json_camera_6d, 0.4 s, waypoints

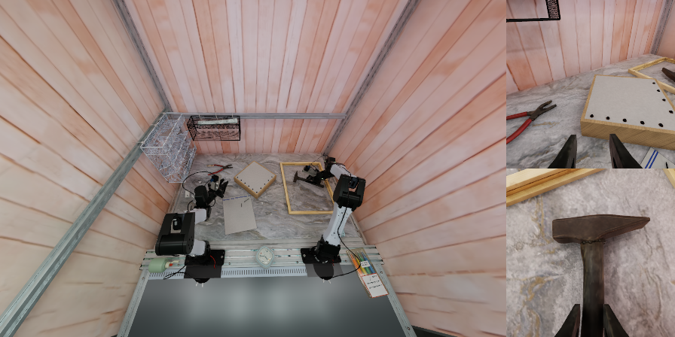R 393 82 1021, -50 31 81, 42 -73 54, 20. L -172 80 863, 51 -57 64, 86 40 -33, 29. Camera 878, 1 -63 -77
{"right": {"position": [0.393, 0.082, 1.021], "rotation": [-0.759, -0.609, -0.230, 0.421, -0.729, 0.539], "gripper": 0.020}, "left": {"position": [-0.172, 0.080, 0.863], "rotation": [0.069, -0.717, -0.694, 0.858, 0.397, -0.326], "gripper": 0.029}}

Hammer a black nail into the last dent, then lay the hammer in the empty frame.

{"right": {"position": [0.381, 0.105, 1.024], "rotation": [-0.704, -0.672, -0.228, 0.419, -0.654, 0.630], "gripper": 0.000}, "left": {"position": [-0.172, 0.080, 0.863], "rotation": [0.069, -0.718, -0.692, 0.858, 0.397, -0.326], "gripper": 0.030}}
